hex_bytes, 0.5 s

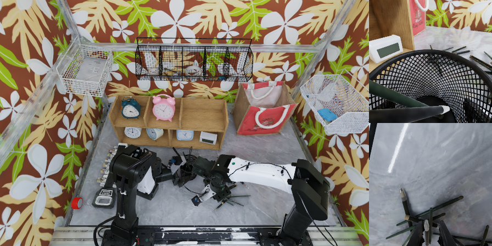R 137 819 285, 2 100 -1, -53 2 85, 21. L 30 826 406, 92 19 34, 35 -1 -94, 83. Camera 872, 1 77 64, 100 -1 0

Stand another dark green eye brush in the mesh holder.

8058058847EB7F380BC9E8007FC8008097FF8012C6
